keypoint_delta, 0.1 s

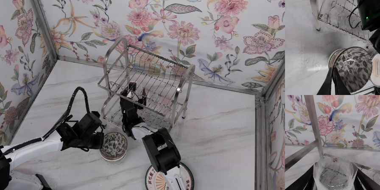R -34 1088 834, 15 12 98, 99 -1 -15, 75. L -179 1089 563, 33 87 36, 94 -27 -22, 7. Camera 1204, 0 80 59, 100 0 0

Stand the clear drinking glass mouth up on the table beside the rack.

R500500500505500499495500500 L497513499504501492485505496
